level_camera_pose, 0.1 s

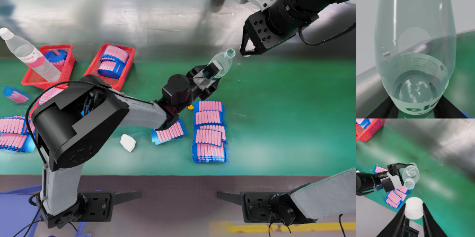R 165 253 294, -13 93 35, 86 -7 50, 31. L 120 414 362, 71 -1 70, 67 32 -67, 53. Camera 553, -1 91 41, 100 1 0
R541563323487593535586493550031 L530604340571499570567532433053

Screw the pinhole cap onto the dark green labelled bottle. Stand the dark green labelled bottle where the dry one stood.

R538566325487594532584493554026 L530605339571499570566534433049
